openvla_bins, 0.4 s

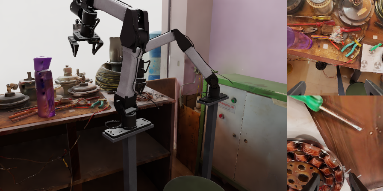R -27 -24 1359, 0 96 28, -16 -27 95, 48. L -269 -196 1028, -28 76 59, 76 -19 61, 92. Camera 413, 0 -95 -30

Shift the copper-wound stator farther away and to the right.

135 90 119 128 128 128 133 128 128 128 128 128 128 255
